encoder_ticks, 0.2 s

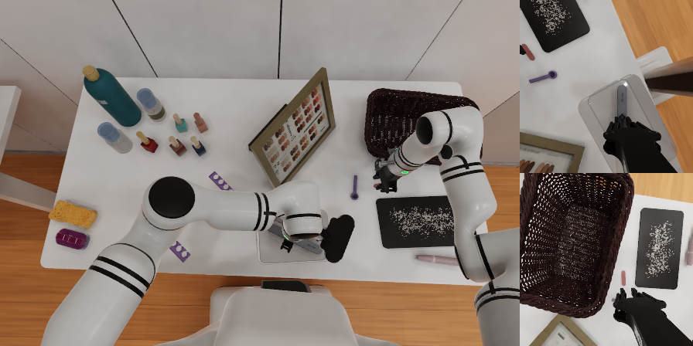R joints 45 101 -89 -53 36 91 91, 384 -281 50, 0 0 -100, -99 -17 0, 23. L joints -92 -119 -23 -60 99 -65 28, 237 -48 29, 0 0 -100, -91 41 0, 20. Camera 145 4 850, 31 4 -95, 3 -100 -3
2558,3196,1033,1441,2459,3084,3087,23,998,694,1781,1367,3174,1305,2367,20

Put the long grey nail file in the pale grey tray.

2558,3196,1033,1441,2459,3084,3087,22,1001,672,1785,1400,3174,1312,2382,33
